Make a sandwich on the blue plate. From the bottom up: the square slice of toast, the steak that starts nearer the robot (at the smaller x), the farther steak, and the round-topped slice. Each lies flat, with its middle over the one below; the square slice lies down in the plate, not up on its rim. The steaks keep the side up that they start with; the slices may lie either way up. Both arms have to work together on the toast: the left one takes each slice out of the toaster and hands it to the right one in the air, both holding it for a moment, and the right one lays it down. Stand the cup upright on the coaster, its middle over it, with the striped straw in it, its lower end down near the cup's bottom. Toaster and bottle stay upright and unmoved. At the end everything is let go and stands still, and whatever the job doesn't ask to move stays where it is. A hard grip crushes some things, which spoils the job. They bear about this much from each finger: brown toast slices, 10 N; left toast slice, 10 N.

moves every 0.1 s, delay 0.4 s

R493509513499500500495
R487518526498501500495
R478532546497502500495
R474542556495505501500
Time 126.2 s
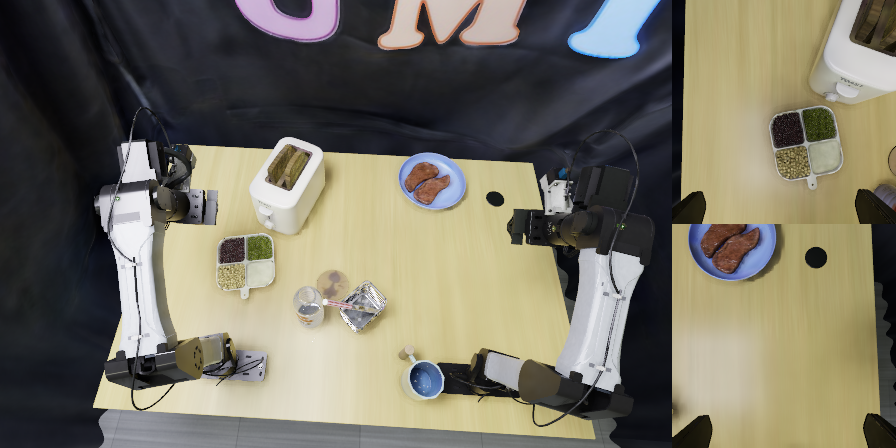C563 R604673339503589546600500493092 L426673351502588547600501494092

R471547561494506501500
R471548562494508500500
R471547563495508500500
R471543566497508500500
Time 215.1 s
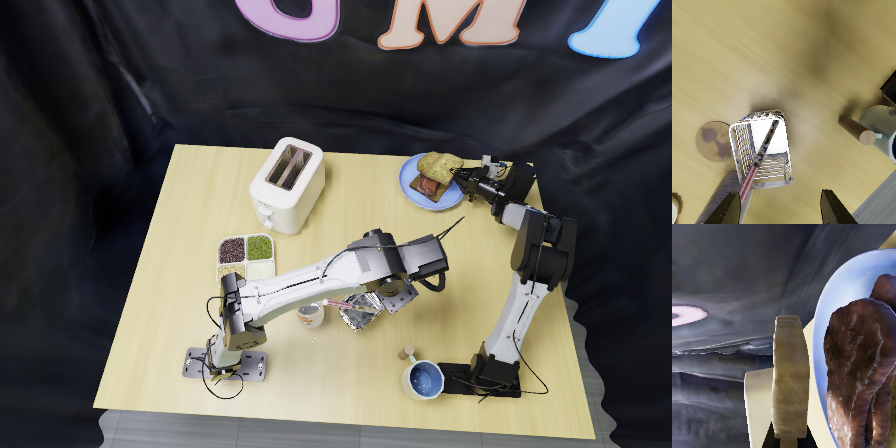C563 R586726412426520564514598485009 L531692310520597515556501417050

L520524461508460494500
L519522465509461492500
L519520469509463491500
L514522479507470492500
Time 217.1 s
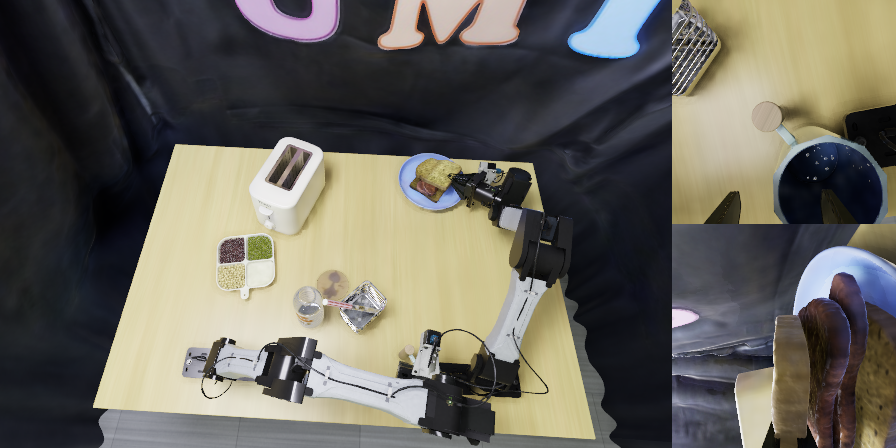C563 R586731412426521564513598483009 L544718274507590542597503476050

hold
hold
hold
R501499500500500500532 L499510503
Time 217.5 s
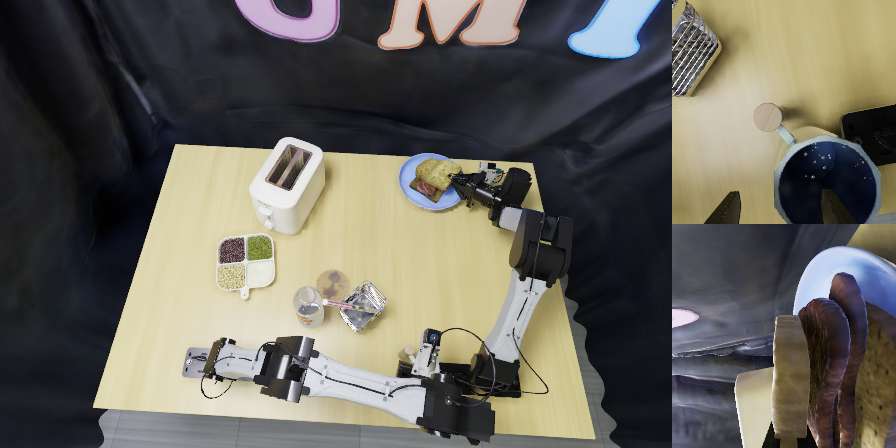C563 R586731412426521564513598483009 L544717274509590542597502476050

R501499500500500500532 L497518505
R507499495500500500517 L496524504
R514499489 L497525503
R521498483 L499525503
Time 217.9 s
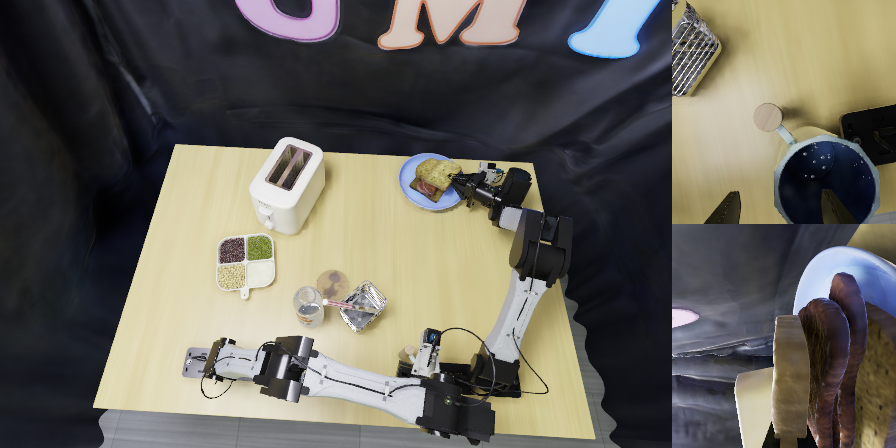C563 R586731412426521564513598483017 L544717274509590542597501476050

R525496478 L499524503
R522484477498499498500 L498516503
R517469479499498495500 L498508503
R512455481506497492500 L499504503
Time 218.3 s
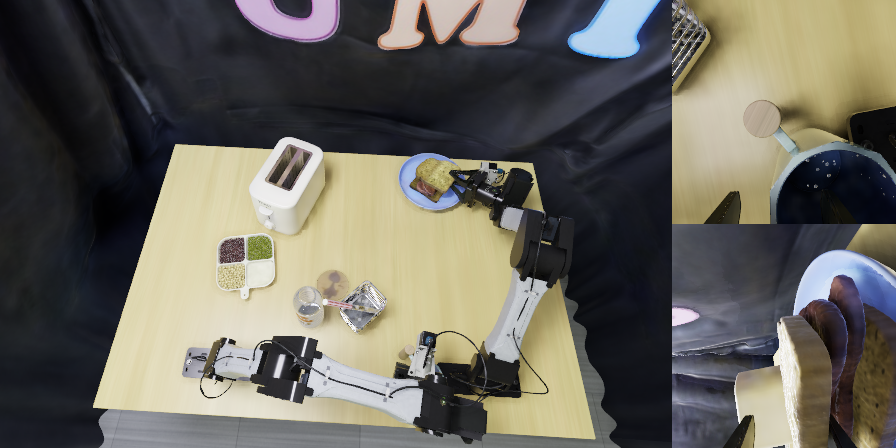C563 R588731411426521564514598484041 L544725274510590542597500476050

R510449483513496490500 L500503502
R504449478522492485500 L500503503
R498452472527488481500 L500503503
R490457466533484476500 L500503502
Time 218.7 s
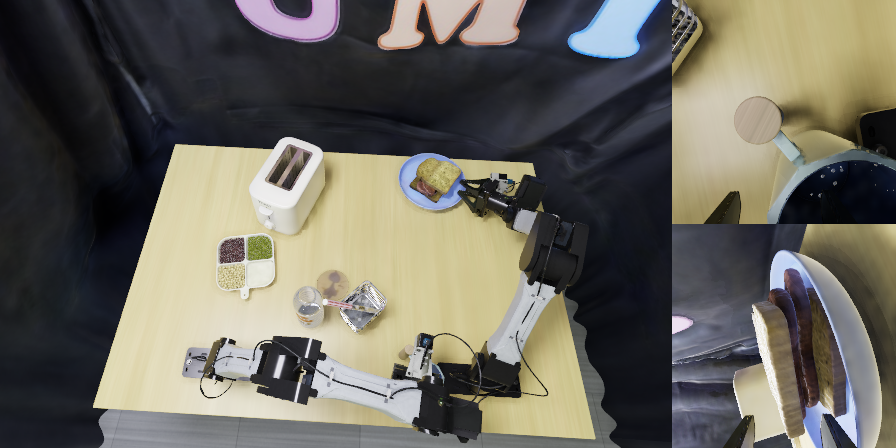C563 R594732404426527562512595473041 L544729274510590542597500476050

R485462463536481472500 L500503501
R481466462539480470500 L500503500
R479467463541479469500 L500503500
R477469463542479469500 L500503500
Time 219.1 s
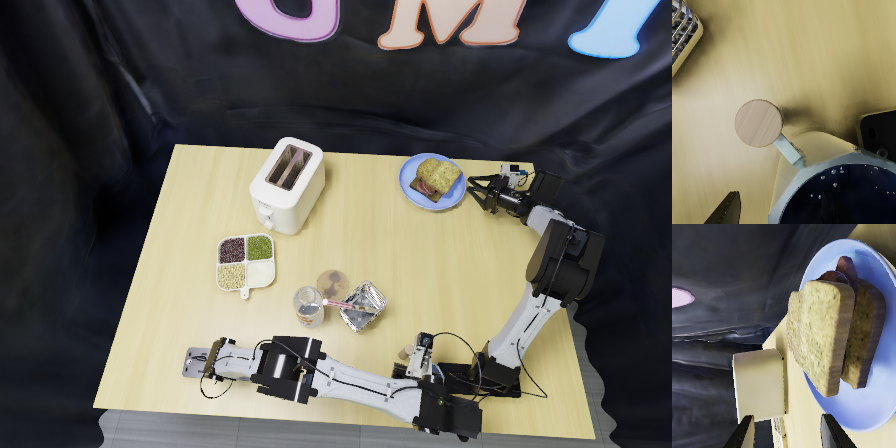C563 R595720398425528560527596489041 L544729275510590542597501476050

R475471463541478468500 L500503500
R474474463540479468500 L500503500
R475476464540479468500 L500503500
R476478464539480469500 L500503500
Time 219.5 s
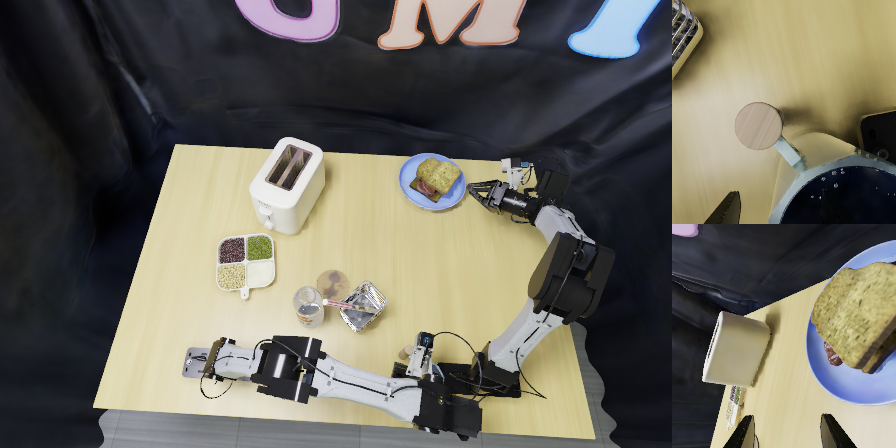C563 R591711387423532555551582525041 L544729275510590542597501476050

R477481465537481469500 L500503500
R481486471531484474500 L500503500
R486491476525487478500 L500503500
R492498483515492486500 L499503500
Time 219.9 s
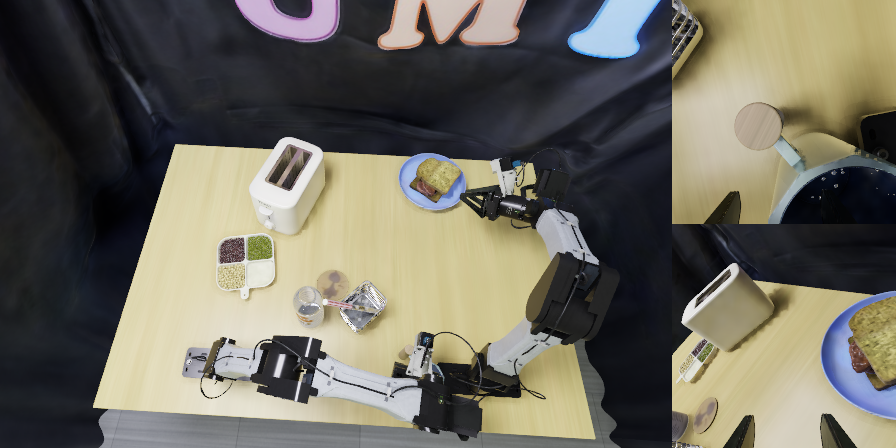C563 R582701376422537550562543566041 L544729275510590542597501476050

R495503488507496492500 L499503499
R497504490502498496500 L499503500
R497503490 L499502500
R496502490 L499502500
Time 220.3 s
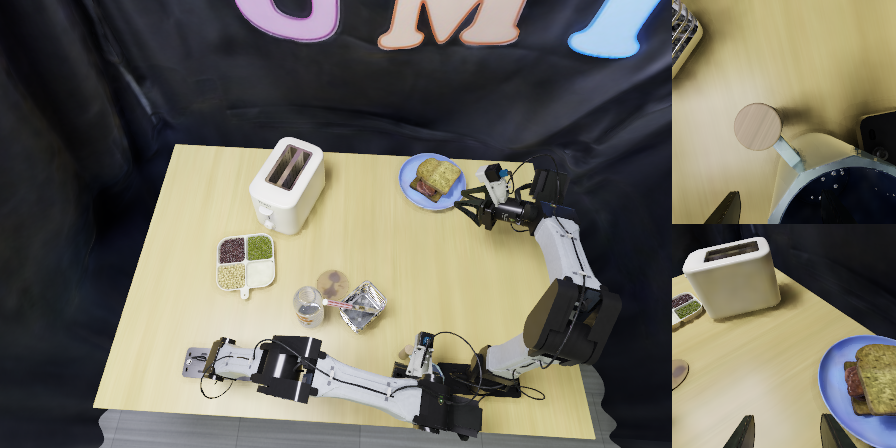C563 R577696371424541550558509581041 L544729275510590542597501476050

R496501491
R497500492
R498499495
R499500497
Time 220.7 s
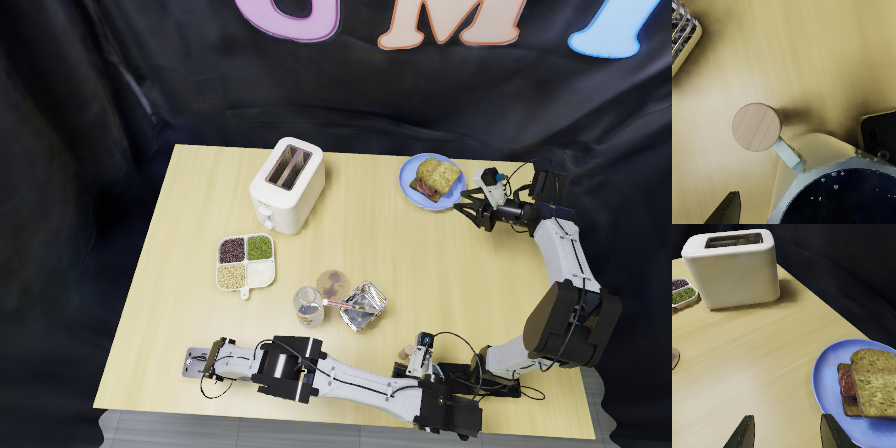C563 R577696370424543550556502583041 L544729275510590542597501476050

hold
hold
hold
hold
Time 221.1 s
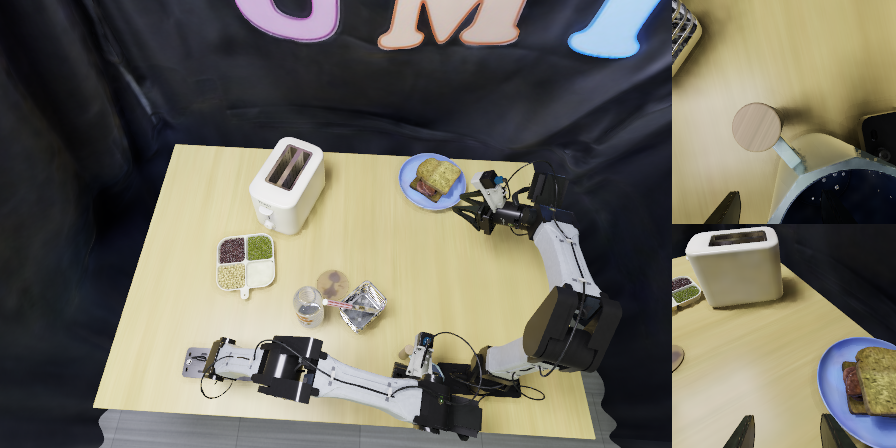C563 R576696368425543549556502583041 L544730275509590542597501476050

L500499500500500500494
L500500499500500500494
L500500499500500500488
L500500499500500500488
L500499500500500500488
L500500500500500500488
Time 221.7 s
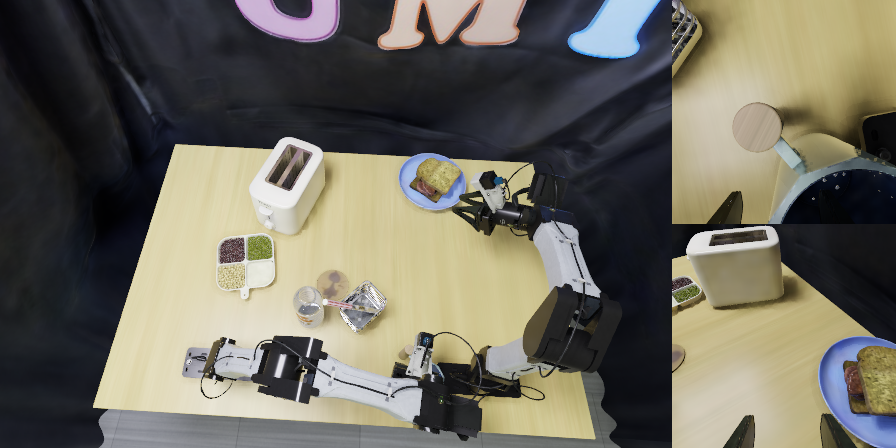C563 R576697368425543549556503583041 L544730275509590542597501476045

L500500499500500500488
L500499500500500500488
L500499500500500500488
L500499500500500500491
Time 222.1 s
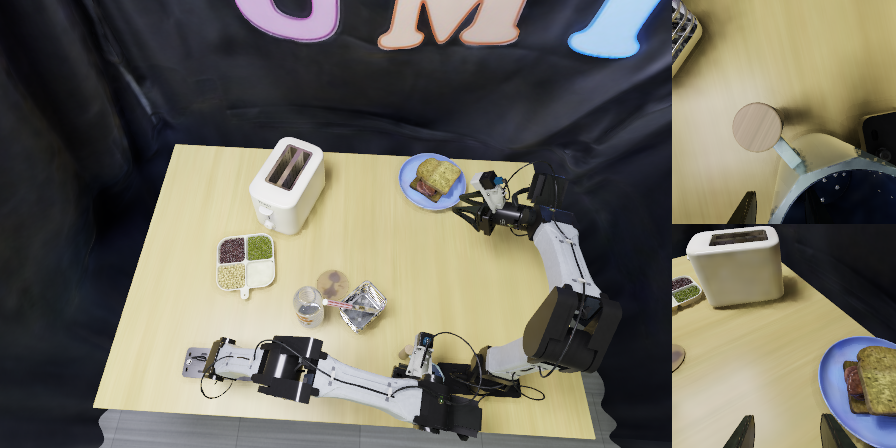C563 R576697368425543549556503583041 L544730275509590542597501476028

L500500499500500500492
L501500499500500500495
L501485500500500500495
L501470500500500499504
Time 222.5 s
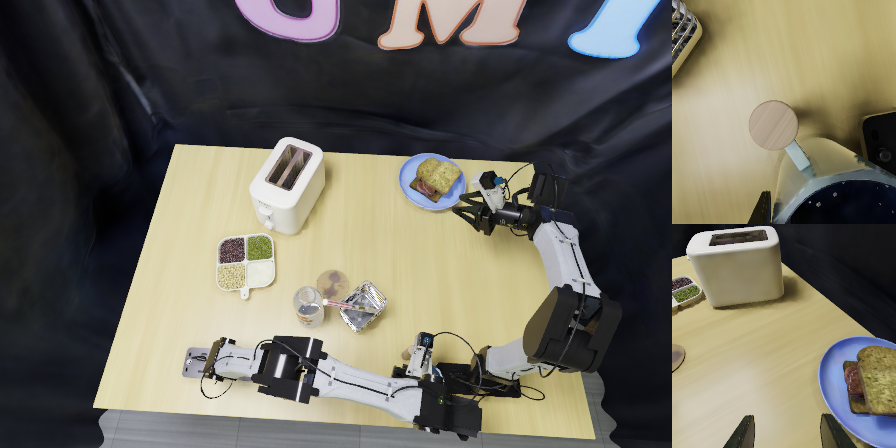C563 R576697368425543549556503583041 L544730275509590542597501476014

L501454506500501498500
L502444512499502495500
L494437530499507494500
L486430545499511493500
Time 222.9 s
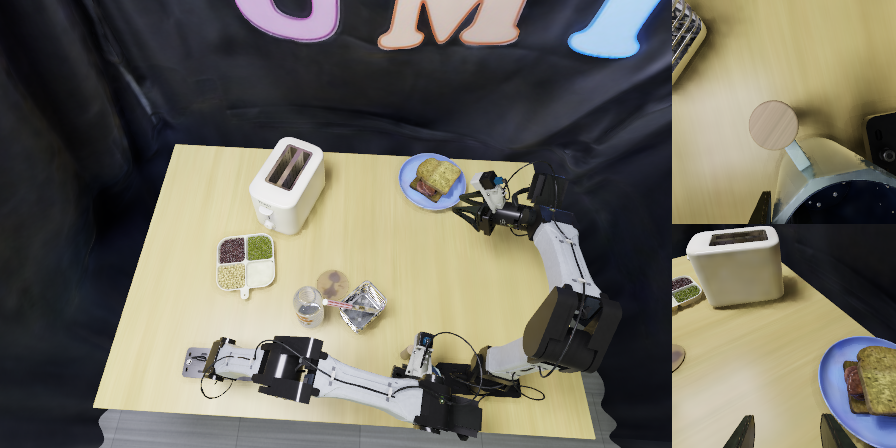C563 R576697368425543549556503583041 L543729275507590542597504476013

L478424556499517493500
L473427560500523494500
L470439560500528497500
L469450558501531499500
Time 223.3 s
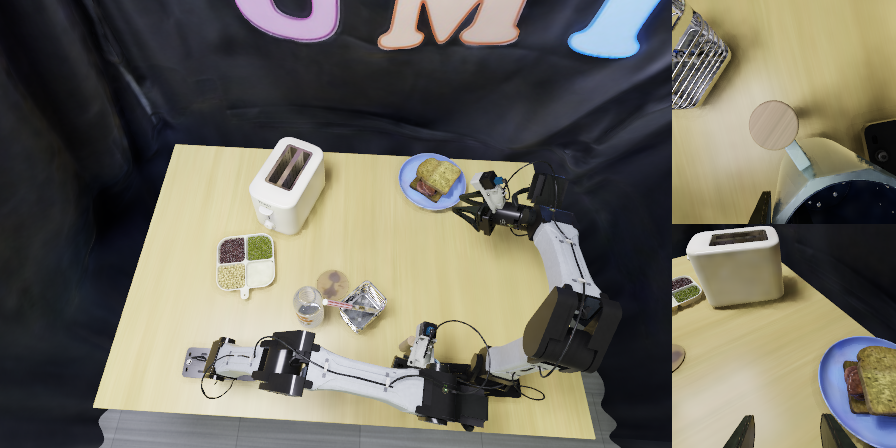C563 R576697368425543549556503583041 L541718281505591542596507474013

L468457555501534500500
L467460552501537499500
L466463548501540499500
L466466545501542498500
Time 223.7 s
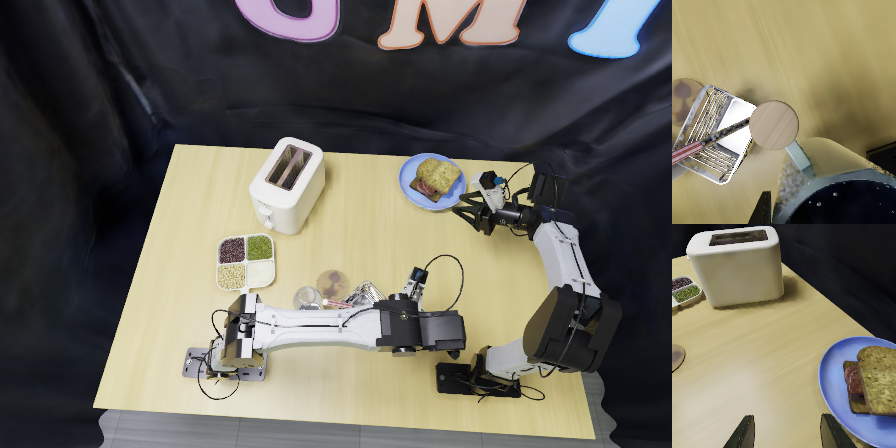C563 R576697368425543549556503583041 L534699303516591538591501459013

L465475539501544497500
L466482534501545496500
L469494521501544495500
L474504511502543494500
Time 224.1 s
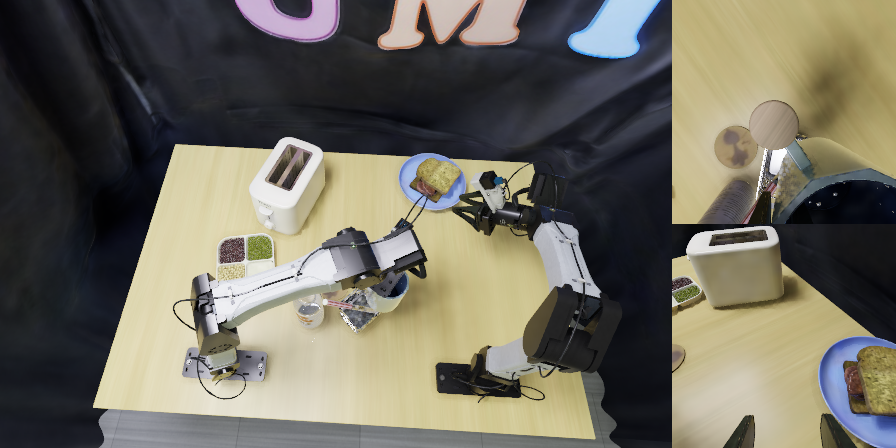C563 R576697368425543549556503583041 L521689328525592530574502433013

L480521499502541493500
L485533495502538492500
L491543490502531493500
L496548489502525493500
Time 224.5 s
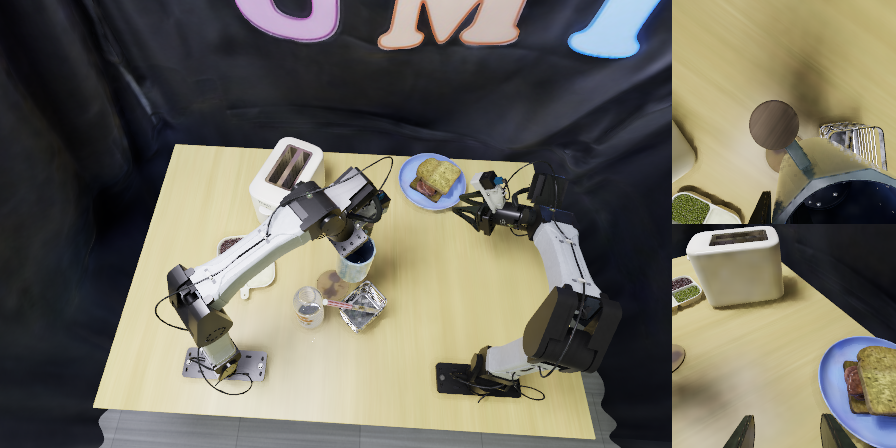C563 R576697368425543549556503583041 L509691342531593519551501414013

L501539488502517493500
L502529490502511493500
L504509493502507493500
L504495494501504494500
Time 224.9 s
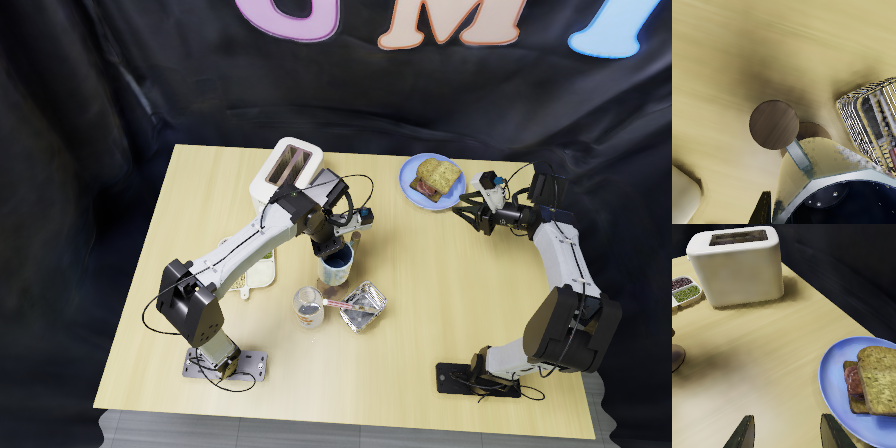C563 R576697368425543549556503583041 L503709344536593507523498403013

L505487497502503493500
L506486498502502493500
L506486498502502494500
L505486498502501494500
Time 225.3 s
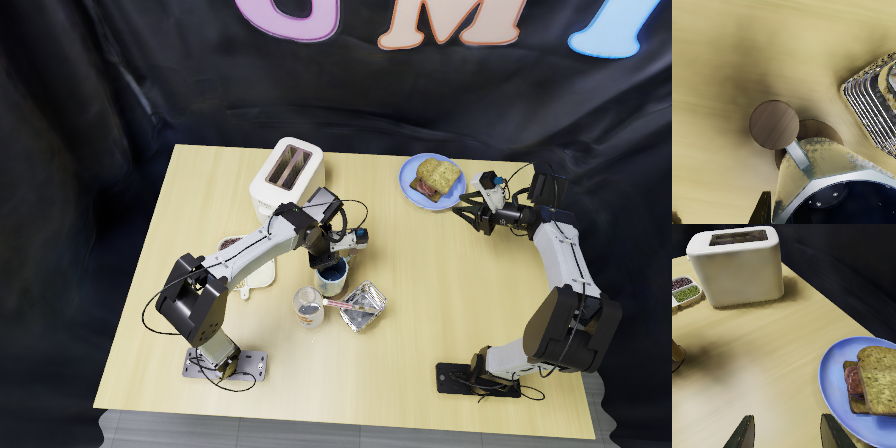C563 R576697368425543549556503583041 L501722342537593503513498401013

L505487498502501494500
L503490498501501496500
L501495498
L500500500
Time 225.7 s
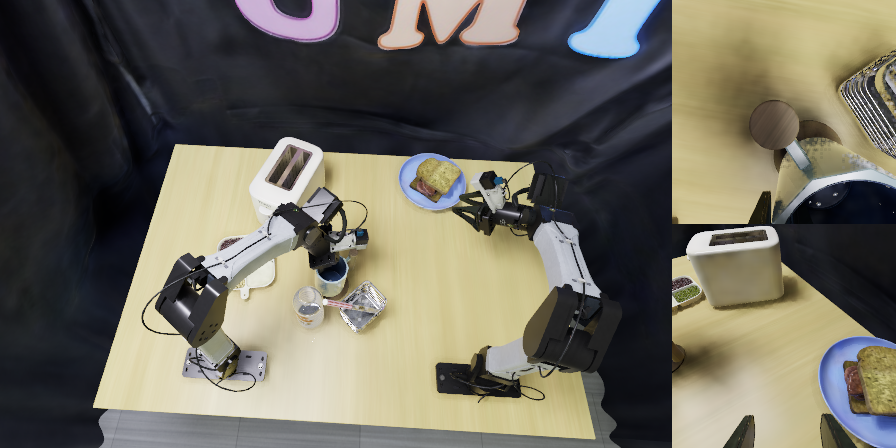C563 R576697368425543549556503583041 L502722342538592503512498401013

hold
hold
L500508501
L500516502
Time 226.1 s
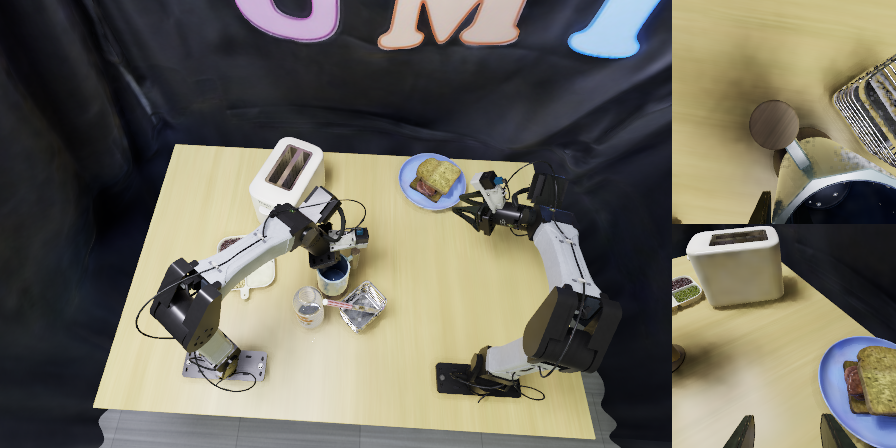C563 R576697368425543549556503583041 L503719341542591503510499401013

L500524501
L499530499
L498528499
L498525498498500502500
L499519499
L499514499498500502500
